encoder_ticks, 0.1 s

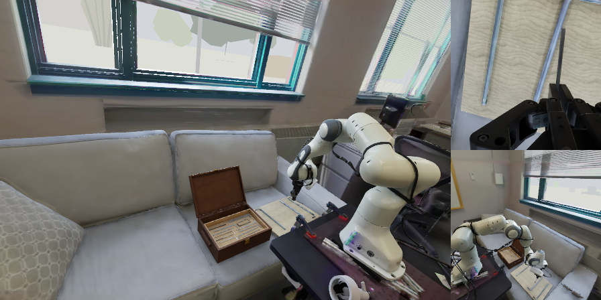R joints -25 71 -5 -91 -3 162 -41, 511 -309 109, -7 -7 -100, -28 96 -5, 4. Camera -196 864 991, 73 -53 -43, -52 -84 16
1766,2860,1988,1014,2016,3888,1581,4

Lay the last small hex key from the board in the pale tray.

1850,2756,1990,818,1982,3967,1581,0
